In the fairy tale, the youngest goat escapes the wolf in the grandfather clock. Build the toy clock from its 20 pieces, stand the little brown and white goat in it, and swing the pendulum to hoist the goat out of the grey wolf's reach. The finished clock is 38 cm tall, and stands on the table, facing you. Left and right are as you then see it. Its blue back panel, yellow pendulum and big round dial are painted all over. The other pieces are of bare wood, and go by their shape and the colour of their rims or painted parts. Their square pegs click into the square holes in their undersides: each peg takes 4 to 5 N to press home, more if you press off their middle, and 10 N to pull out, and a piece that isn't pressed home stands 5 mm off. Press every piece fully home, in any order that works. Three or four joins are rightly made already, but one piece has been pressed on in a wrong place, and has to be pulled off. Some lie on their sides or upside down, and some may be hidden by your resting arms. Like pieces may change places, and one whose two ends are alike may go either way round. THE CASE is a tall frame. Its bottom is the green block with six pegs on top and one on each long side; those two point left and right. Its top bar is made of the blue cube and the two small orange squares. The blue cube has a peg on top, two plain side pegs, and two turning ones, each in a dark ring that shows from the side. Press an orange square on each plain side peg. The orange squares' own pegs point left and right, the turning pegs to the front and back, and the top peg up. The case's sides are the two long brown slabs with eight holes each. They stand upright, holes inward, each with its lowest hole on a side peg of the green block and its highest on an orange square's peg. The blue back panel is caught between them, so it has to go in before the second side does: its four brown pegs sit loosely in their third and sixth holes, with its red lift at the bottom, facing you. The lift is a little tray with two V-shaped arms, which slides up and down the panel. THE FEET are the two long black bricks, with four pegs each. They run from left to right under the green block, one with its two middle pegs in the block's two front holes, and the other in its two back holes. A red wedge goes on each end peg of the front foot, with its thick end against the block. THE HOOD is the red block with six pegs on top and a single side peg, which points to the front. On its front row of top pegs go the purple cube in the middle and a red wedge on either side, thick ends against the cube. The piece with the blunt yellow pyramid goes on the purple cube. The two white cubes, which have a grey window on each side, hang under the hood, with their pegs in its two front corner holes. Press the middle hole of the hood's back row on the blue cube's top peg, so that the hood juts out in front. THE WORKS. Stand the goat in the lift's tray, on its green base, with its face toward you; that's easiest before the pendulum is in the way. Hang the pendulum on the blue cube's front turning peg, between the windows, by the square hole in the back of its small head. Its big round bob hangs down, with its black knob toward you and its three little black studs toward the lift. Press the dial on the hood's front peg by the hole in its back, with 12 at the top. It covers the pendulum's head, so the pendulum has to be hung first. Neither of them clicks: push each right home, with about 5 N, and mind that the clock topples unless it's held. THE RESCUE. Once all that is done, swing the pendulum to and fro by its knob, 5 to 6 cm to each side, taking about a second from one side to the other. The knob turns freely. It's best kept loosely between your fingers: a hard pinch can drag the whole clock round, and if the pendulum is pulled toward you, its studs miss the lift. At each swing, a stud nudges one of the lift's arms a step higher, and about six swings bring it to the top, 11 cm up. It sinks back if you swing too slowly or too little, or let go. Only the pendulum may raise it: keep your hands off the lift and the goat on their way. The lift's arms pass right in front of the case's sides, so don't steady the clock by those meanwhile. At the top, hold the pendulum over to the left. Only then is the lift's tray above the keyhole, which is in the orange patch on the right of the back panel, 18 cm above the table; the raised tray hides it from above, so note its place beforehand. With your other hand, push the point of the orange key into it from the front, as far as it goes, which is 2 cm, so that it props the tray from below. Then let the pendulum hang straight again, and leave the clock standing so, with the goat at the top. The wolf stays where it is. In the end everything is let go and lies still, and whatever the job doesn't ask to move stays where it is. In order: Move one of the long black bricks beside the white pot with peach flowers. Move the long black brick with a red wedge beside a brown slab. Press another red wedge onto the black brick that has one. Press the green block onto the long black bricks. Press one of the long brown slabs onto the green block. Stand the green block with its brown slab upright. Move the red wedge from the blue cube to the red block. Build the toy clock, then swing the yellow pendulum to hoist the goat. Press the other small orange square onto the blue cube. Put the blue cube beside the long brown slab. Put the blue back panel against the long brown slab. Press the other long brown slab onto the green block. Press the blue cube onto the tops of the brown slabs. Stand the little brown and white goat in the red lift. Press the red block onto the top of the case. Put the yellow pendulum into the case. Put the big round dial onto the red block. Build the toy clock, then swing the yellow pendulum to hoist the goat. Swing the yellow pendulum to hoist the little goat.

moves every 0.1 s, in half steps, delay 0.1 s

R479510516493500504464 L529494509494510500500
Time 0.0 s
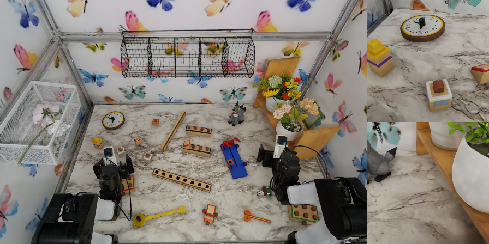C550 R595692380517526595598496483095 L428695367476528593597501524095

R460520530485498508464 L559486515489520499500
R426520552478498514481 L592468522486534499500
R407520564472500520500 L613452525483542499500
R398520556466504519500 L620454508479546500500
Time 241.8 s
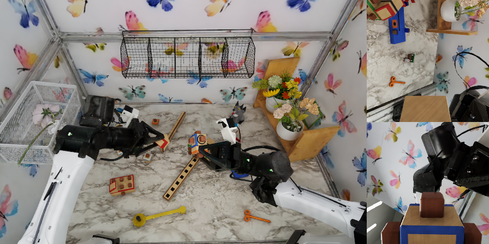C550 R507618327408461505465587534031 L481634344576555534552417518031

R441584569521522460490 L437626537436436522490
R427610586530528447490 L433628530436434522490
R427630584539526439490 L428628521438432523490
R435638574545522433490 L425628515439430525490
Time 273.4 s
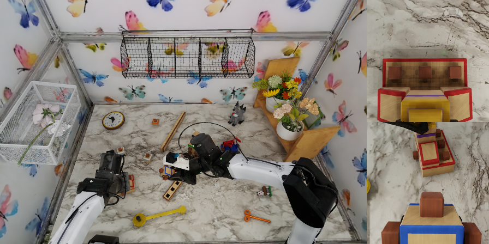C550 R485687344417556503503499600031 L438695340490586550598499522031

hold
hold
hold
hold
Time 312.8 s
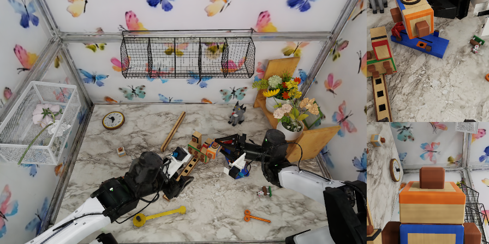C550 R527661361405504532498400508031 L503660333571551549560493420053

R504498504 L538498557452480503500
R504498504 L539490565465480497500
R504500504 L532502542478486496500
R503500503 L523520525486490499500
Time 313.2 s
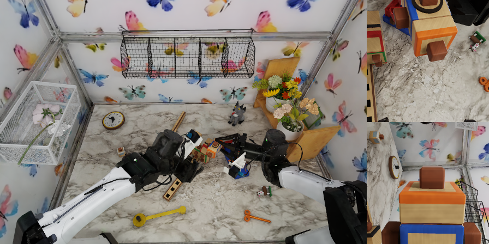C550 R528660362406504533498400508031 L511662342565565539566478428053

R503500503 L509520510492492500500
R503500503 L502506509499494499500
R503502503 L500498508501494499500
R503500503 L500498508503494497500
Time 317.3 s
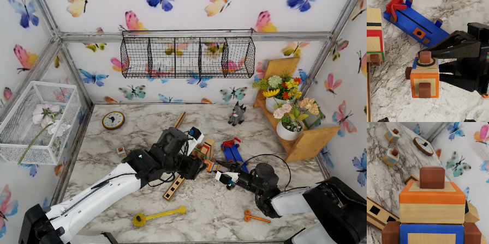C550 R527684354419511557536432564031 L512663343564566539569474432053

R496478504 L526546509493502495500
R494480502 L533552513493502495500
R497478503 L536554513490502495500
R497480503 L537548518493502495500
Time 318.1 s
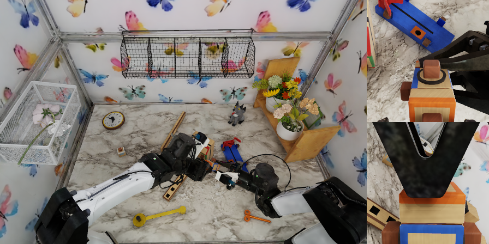C550 R527684354419511557536432564031 L519675347565566537569470434053

R497480503 L519522512
R494480502 L512516508
R494480502 L510510505
R497480503 L510506502
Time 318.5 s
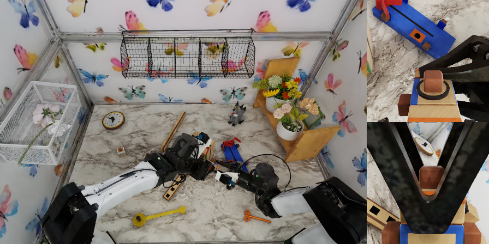C550 R527684354419511557536432564031 L521677348566566538568470433053

R498480504 L511502498
R497480503 L511502498
R494480502 L510502499
R494480502 L508504503
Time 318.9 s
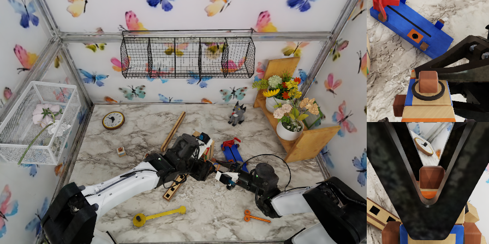C550 R527684354419511557536432564031 L522677348566565537568470433053

R497480503 L507502505
R498480504 L505504503
R497480503 L503502503
R494480502 L503502503
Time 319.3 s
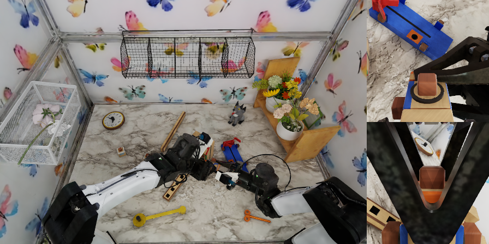C550 R527684354419511557536432564031 L522677348566565537568469433053

R494480502 L503502503
R497480503 L504502502
R498480504 L503504503
R498480504 L501504501
R496480504 L500504500
R494480502 L500504500
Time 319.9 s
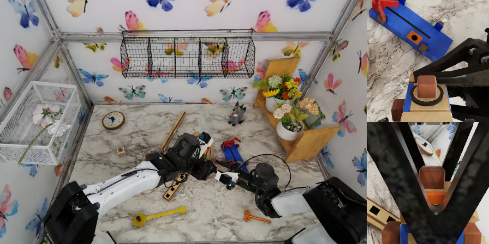C550 R527684354419511557536432564031 L522677348566565537568469433053

R494480502 L500504500
R496480504 L500504500
R497480503 L500504500497500500462
R497480503 L501504501497500500462
R497480503 L501504501497500500480
R497480503 L501504501499500501486
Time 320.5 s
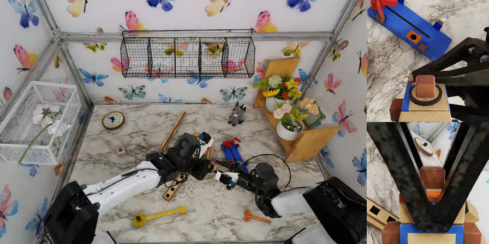C550 R527684354419511557536432564031 L522677348566565536568469433031

R497480503 L501504501499500501486
R496480501 L501504501499500501486
R496486501503498503490 L500504503
R497492500 L499504501
R499498499500500500490
R499500499
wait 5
R500500500500500500520
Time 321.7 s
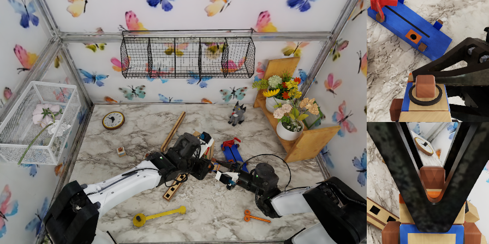C550 R527684354419511557536432564031 L523677348566566536568469433031

R500500500500500500520
R500500500500500500515
L500496500
L501492501
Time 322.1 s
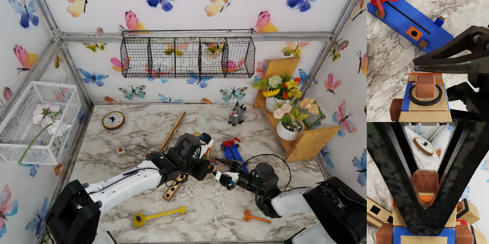C550 R528684354419511557536432564049 L522678348565567535568469434031

L503492500
L503492500
L501492501
L501492501
L501492501
R520498493 L501492501
R541496485 L501494501
R558498478 L501492501
R561502475 L501492501
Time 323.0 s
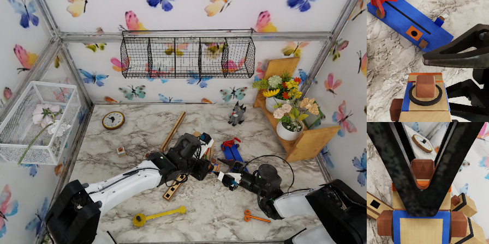C550 R531684353420511559538433564049 L522678348565567535568469434031

R538506480501494499500 L480508499489488502490
R514504485503492497500 L463520495477478507490
R497500487503490497500 L443530490460462512490
R495498488503492497500 L427536490450448515490
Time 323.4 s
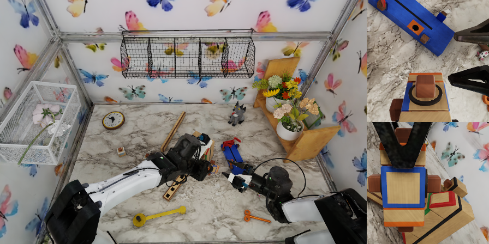C550 R539684352421511560539433563049 L521680347563570533571465439031

R495498491501494499500 L414532488444438518490
R496498493 L410530483444432521490
R485510498482498498500 L408526478446430521490
R470522503460500498500 L408526472446428521490
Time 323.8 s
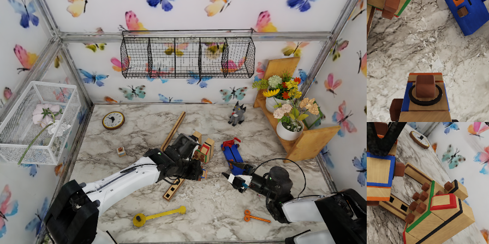C550 R538684351420511559538433564049 L511685344548583528586459470031

R456526496436504498500 L408522472449424521490
R451530490418510495500 L410514471453424523490
R463538461404518489500 L410508468457422524490
R475548439396524480500 L410508465459422526490
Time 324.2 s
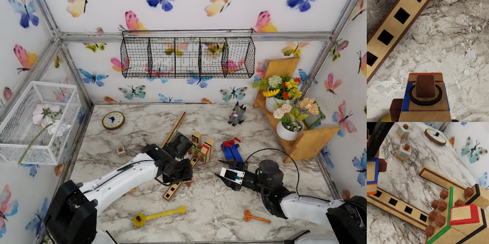C550 R530684350419524554537450578049 L500688340533592520593465511031

R494536415398528476500 L406506461460420527490
R506518401404530473500 L403504458461420529490
R509474393422528484500 L415496468469418525490
R508436394437526495500 L430492479475420520490
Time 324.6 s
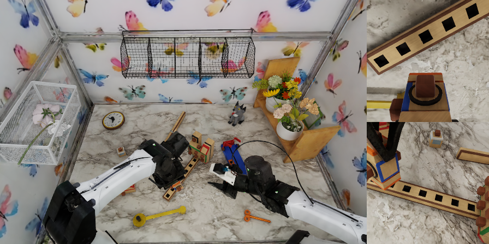C550 R524682339425550544541482590049 L490688336518598511585479549031

R513426406452522503500 L449504494485428513490
R516428424461520505500 L463520504490438509490
R516448446470516505500 L464540492489458512490
R511458461478510506500 L462558478485474516490
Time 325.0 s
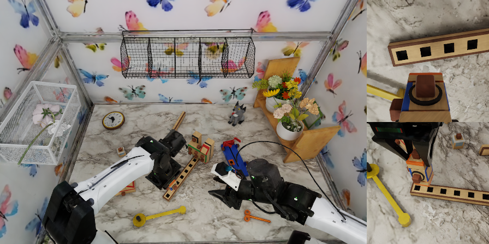C550 R522668324425554538546502589049 L486687336513599510565484574031

R510474478486508505500 L463550477488484516490
R506484489491506502500 L470532484491490514490
R506486495 L479514489497494511490
R503486497 L485510489497496511490
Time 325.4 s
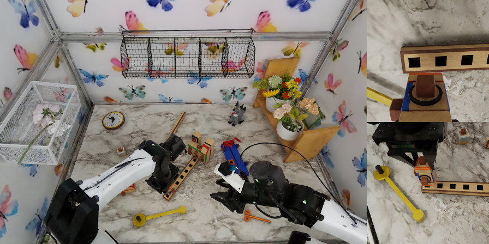C550 R523666321425556536549510587049 L485692334510599506560489579031

R500496497 L484510488497496511490
R499506496 L479510489497496511490
R499506496 L481508490497498511490
R500504497 L479508489497498511490
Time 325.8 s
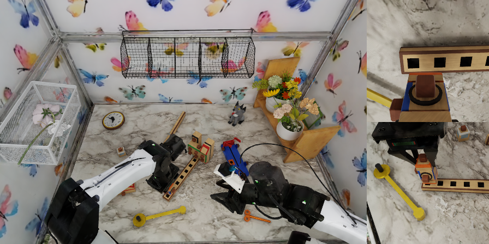C550 R523667320426557536550511586049 L485693335510599506559489580031

R499494501 L479508489497498511490
R499490501504500504500 L479508489497498511490
R499492501 L481510488497498511490
R500496500 L481508488497498511490
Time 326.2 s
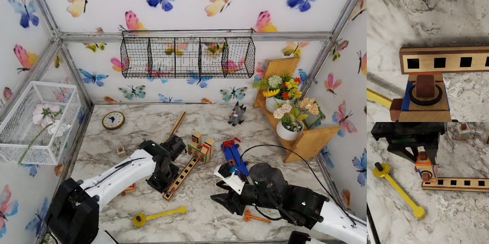C550 R524667320426556536550511586049 L485693335509599507558489580031

L481508488495500510490
L484508488495500510490
L484508488495500510490
L484508488495500510490
L484508488494500508490
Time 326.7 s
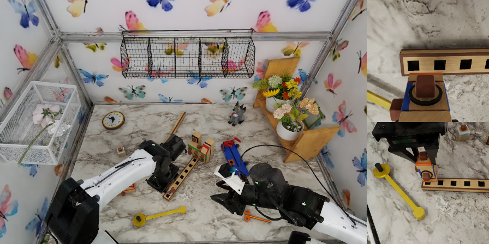C550 R524667320426556536550510586049 L484693335508599507558489581031

L485508486494500508490
L487506488495500507490
L488506489497500505490
L488504489497500505490
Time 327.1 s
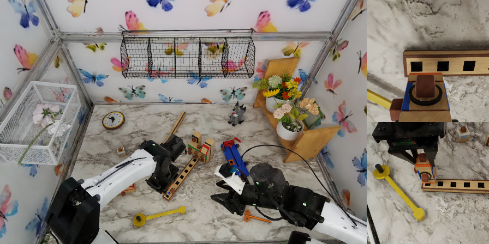C550 R524667320425555537550510586049 L484693335507600506558491581031

L488506489497500505490
L488504489497500505490
L488506489497500505490
L488506489497500505490
L488506489497500505490
L488506489497500505490
L488504489497500505490
L489504491497500505490
L491502492
L495502494
L495502494
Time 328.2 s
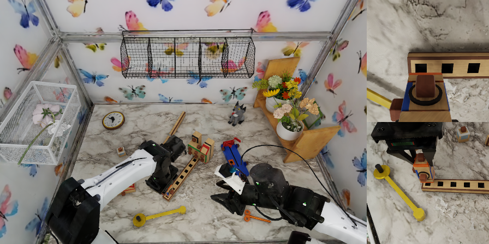C550 R524667320425555537550510586049 L483693334506600505558493581031

L495502494
L495502494
L496502496
L496502496
L496502496
L496502496
L496502496
L496502496
L497502497
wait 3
L499502499
L499506499
L500510497
L501512501
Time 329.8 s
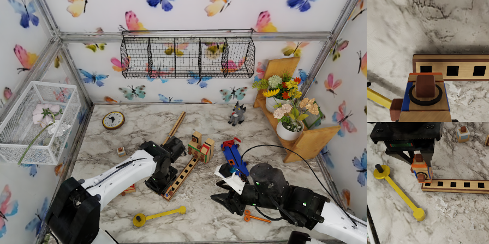C550 R524667320425555537550510586049 L482694333504600504558494581031

L504512504
L505512506
L505512506
L505512506
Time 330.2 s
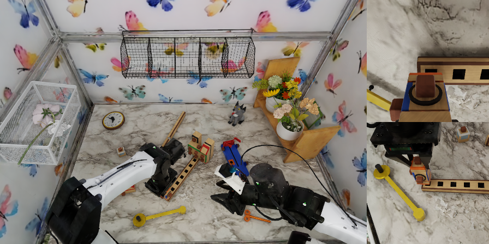C550 R524667320425555537550510586049 L481696332504600503558495581031

L507508507
L507504507
L507502507
L507502507
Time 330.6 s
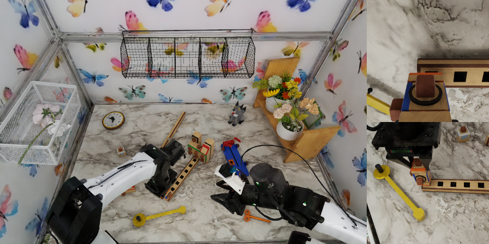C550 R524667320425555537550510586049 L481697332504600504558495581031

L505502506
L505502506
L505502506
L505502506
L505502506
L505502506
L504502504
L503502503
hold
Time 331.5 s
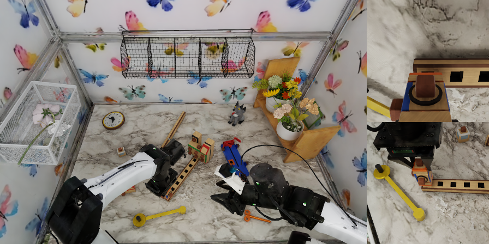C550 R524667320425555537550510586049 L482697333505600505558494581031

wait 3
L500502500
L500504500
L500504500
hold
hold
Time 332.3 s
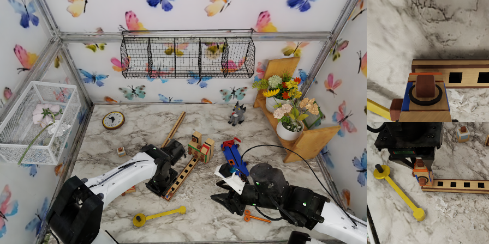C550 R524667320425555537550510586049 L482698333505600505558493581031

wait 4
L499502501
L499502501501500501490
L499504501
hold
L500504500
L500506500
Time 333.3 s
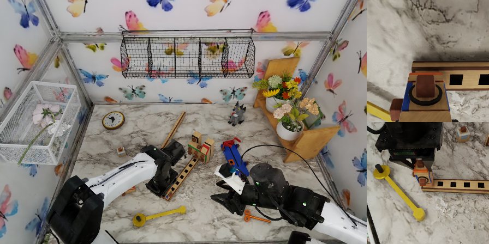C550 R524667320425555537550510586049 L482699333504600505558493581031

L500508500
L500508500
L500506500
L500504500
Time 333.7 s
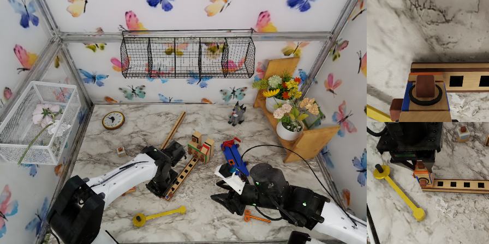C550 R524667320425555537550510586049 L482700333504600505558493581031

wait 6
L497512497497500503490
L495524494496500504490
L492530488494500505490
L490532485491500508490
